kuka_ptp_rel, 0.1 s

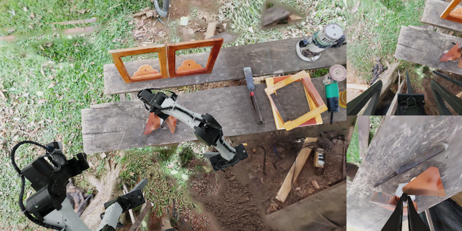R joints 34 132 113 -72 0 98, 368 -61 65, -1 0 -100, -90 -43 1, 9. L joints 12 78 97 -84 5 11, 277 353 309, 44 -1 -90, 0 -100 1, 94. Camera 154 -36 1093, 17 -7 -98, -38 -92 0

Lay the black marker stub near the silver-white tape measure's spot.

R: PTP_REL {A1 0.06, A2 -0.01, A3 0.54, A4 -0.44, A5 0.00, A6 0.06}
R: GRIP(0.7)
